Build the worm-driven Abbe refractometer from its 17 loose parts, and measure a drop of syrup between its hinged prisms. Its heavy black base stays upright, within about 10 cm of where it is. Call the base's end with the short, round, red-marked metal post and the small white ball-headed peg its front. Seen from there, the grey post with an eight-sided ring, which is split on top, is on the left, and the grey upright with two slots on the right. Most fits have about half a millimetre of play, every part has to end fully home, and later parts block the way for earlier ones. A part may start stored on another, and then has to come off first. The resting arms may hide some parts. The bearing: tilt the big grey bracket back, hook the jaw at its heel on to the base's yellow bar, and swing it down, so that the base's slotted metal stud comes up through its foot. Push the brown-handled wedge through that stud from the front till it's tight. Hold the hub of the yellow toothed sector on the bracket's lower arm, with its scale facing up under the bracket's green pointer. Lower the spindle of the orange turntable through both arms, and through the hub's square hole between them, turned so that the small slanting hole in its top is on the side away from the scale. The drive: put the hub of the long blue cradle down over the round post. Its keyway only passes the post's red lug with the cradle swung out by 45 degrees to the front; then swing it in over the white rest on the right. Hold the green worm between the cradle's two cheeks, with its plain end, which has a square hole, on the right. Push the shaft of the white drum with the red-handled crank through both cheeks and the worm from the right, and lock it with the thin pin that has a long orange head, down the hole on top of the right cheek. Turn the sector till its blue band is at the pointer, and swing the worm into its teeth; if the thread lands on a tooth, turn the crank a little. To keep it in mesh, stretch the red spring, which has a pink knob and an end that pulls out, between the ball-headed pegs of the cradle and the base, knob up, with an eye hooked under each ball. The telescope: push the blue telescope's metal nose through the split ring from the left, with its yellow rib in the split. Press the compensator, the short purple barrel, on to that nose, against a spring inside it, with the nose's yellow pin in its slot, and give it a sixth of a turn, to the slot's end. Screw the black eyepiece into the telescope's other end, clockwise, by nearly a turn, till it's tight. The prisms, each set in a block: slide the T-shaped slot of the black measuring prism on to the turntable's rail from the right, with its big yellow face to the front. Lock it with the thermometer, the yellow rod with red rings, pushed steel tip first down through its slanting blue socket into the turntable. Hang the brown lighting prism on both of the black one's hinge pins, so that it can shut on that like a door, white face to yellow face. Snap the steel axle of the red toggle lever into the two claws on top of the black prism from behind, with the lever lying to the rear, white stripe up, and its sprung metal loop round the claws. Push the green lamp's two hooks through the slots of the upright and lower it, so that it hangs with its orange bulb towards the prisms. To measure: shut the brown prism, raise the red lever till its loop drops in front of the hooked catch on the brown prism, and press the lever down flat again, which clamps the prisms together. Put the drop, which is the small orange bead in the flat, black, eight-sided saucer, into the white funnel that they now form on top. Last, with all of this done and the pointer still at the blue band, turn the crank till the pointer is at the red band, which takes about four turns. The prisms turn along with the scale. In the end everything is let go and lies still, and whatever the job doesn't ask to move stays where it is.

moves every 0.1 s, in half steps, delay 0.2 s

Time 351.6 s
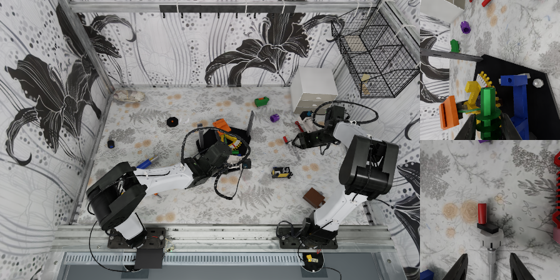C559 R592715376464588532592527529047 L518699357548560564500573431025

R502502504505500497500
R502502504505500497500
R502502504505500497500
R502502504505500497500
R502502504507500496500
R502502504505498497500
R502502504507498496500
R502502504505498497500
R503502505505498497500
R502502504505498497500
R502502504505500497500
R502502504505498497500
R502502504505498497500
R503502505505498497500
R503502505505498497500
R502502504505498497500
R502502504505498497500
R502502504505498497500
R502502504505498497500
R503502505505498497500
R502502504505498497500
R502502504
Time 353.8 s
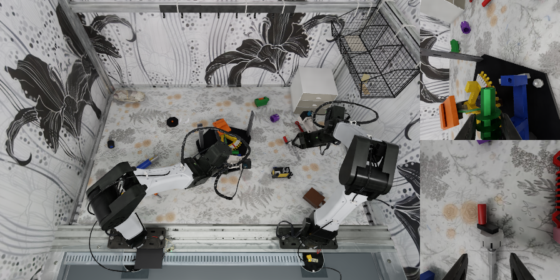C559 R592715376464587533592527529047 L518699357548560564500573431025

hold
hold
hold
hold
